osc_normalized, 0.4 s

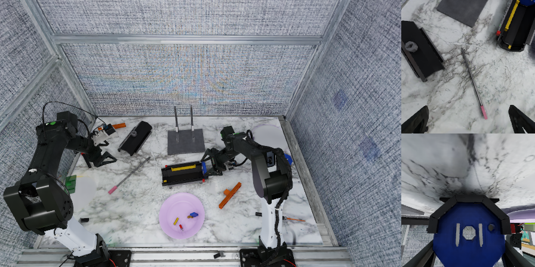R 361 -82 66, -11 71 -70, -99 -16 -1, 76. L 359 316 200, 31 -46 -83, -83 -56 0, 95. Camera -126 -51 887, 65 -1 -76, -1 -100 1

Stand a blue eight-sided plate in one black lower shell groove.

[0.005, 0.003, 0.017, 0.017, 0.001, -0.001, -1.00, 0.000, 0.000, 0.000, 0.000, 0.000, 0.000, -1.00]
